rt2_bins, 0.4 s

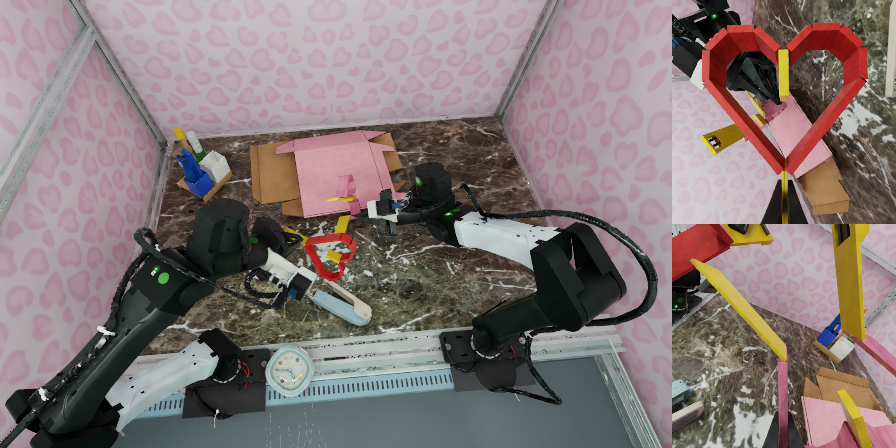R 257 -22 195, 7 98 -20, 91 2 42, 4. L 170 103 276, 47 -67 -57, -36 44 -82, 3. Camera -164 39 869, 52 -2 -85, -8 -100 -3

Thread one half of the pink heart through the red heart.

0 128 128 128 127 128 128 255 128 128 128 128 128 128 255
